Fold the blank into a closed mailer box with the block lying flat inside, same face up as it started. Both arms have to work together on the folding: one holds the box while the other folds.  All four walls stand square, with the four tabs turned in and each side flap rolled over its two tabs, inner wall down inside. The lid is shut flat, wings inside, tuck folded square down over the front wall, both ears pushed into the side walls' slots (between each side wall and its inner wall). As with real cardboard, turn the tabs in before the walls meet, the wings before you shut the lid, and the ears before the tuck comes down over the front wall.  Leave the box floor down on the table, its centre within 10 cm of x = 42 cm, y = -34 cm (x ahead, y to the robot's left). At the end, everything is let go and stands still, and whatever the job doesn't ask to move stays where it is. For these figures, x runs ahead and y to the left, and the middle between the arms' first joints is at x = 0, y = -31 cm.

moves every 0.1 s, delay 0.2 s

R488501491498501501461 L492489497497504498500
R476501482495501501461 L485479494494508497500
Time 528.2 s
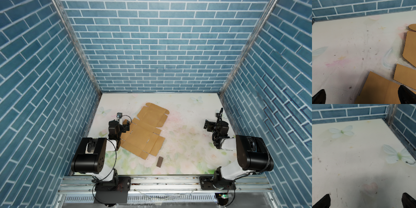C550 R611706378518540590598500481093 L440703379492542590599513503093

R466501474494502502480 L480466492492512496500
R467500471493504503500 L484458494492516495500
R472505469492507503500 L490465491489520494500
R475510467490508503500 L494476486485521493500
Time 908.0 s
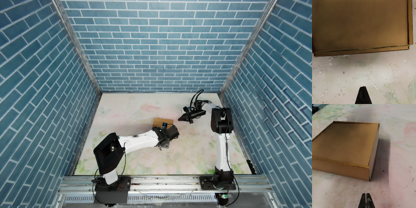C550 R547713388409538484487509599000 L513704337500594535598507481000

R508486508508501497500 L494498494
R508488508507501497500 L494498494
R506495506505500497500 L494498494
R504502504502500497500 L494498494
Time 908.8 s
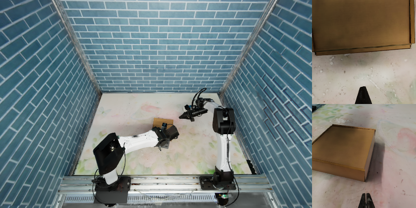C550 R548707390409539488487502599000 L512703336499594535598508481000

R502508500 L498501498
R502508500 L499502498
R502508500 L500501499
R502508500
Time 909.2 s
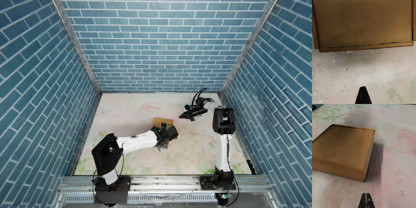C550 R548707390409539488487501599000 L511703335499594535598508482000

R502508500
R502508500
R502507500
R501507499
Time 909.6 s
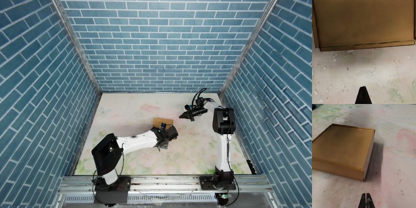C550 R548707390409540488487501599000 L510703335498594535598508482000

R509502488498508498540 L492496498505505497540
R517497476497515497540 L482492496510510495540
R515494480498514497540 L485492497510510495540
R517483491504517496540 L488486503514512493540
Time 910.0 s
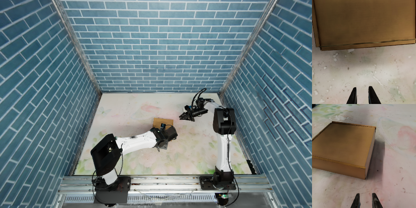C550 R551710383409541489492507599039 L506704333500593536597508479039

R518483492505519496540 L490486507517514492540
R514493488501516497526 L490493505513511495526
R517490490501518496510 L489488506515512494510
R518490491502519496500 L491485508517513493500
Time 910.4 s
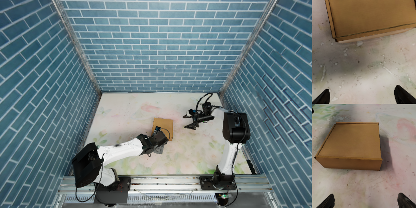C550 R557704375411545504508507599088 L499701330511589544595504469089

R515494488500516497500 L490490506514511495500
R515491491501516497500 L491487506514511495500
R514492495502515497500 L496487507514511495500
R515495490500515497500 L493491505512511495500
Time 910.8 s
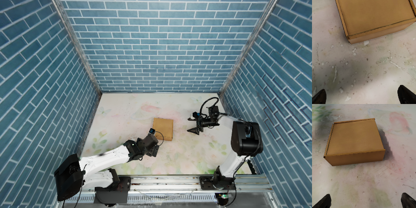C550 R562701370414548518523505597091 L494698330521582553592502460092

R513494492500513498500 L496491504511510495500
R508496499501509499500 L499490504510510495500
R504500502501505499500 L501491502509510496500
R502503504501503500500 L501492502508509496500
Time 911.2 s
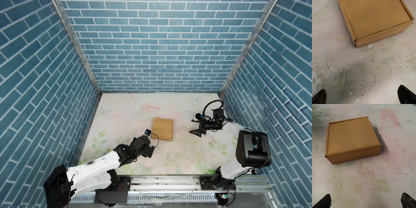C550 R566698365418551528535505594091 L488697330528576559589503454092

R502503503 L502492503507508496500
R501503503 L501493503507508496500
R501503502 L501492502507508496500
R501502502 L502492502507508496500
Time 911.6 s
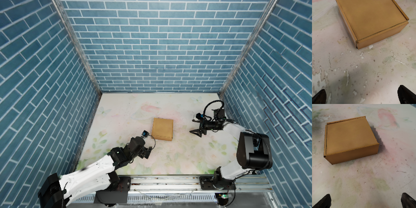C550 R566698366419551529536505593091 L486696330533572561586504450092

R501502502 L505493502506507497500
R501502502 L508494503504505498500
R501502502 L509496503503504498500
R501502502 L509495504503503498500
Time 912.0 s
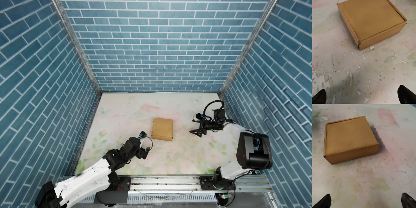C550 R566698366419551529536505593091 L484695329536569563584505447092

R501502502 L508495504503503498500
R501500503 L508496504502503498500
R500499502 L508496504502503498500
L508496504502503498500
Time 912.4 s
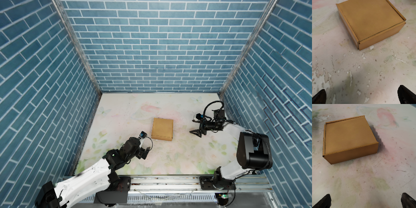C550 R566699366419551530537505593091 L484695329536569563584505446092

L508495504503502498500
L508495504503502498500
L507495504503502498500
L507495505502502498500
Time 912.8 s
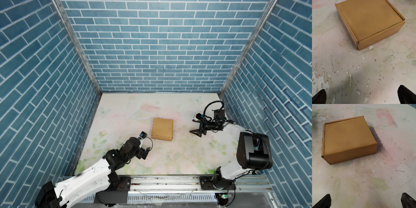C550 R566699366419551530538505593091 L484695329537569563584505446092

L507496505502502498500
L508496504502502498500
L508495504503502498500
L508495504503502498500
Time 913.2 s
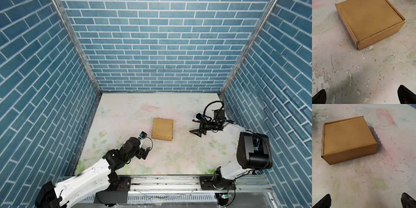C550 R566699366419551530538505593091 L484695329537569563584505446092

L507495504503502497500
L507495505503502497500
L507496504502502498500
L508495504502503498500
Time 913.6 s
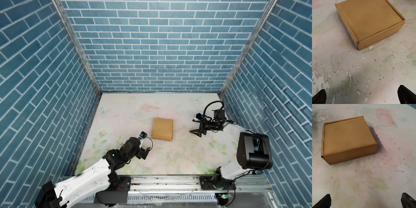C550 R566699366419550530538505593091 L484695329537569563584505446092

L508495504502502498500
L508495504503502498500
L507495504503502498500
L507495504503502497500
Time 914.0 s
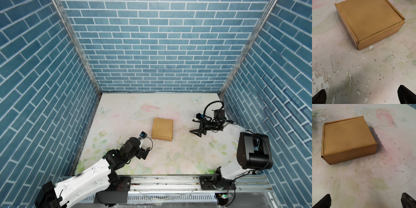C550 R566699366419550530538505593091 L484695329537569563584505446092

L507495505502502498500
L508495504502502498500
L508495504502502498500
L508494504503502498500
L508494504503502497500
L507494504503502497500
L507495505502502498500
L507495504502502498500
L508495504502502498500
L508495504503502498500
L508495504502502498500
done
